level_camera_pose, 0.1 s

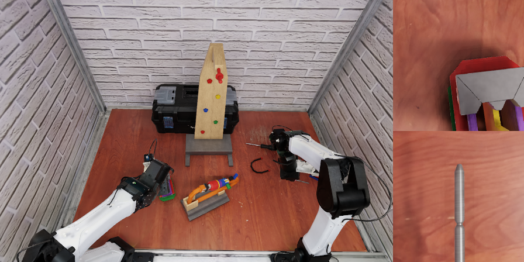R 406 822 418, 41 90 -11, -25 0 -97, 11. L -149 788 374, -4 83 56, 99 -6 16, 64. Camera 887, 1 78 63, 100 -1 0
R601705355541590489475500403011 L463697343496583556599494516064

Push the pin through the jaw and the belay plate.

R601706355541590489475500403002 L463695347490565575598493519064
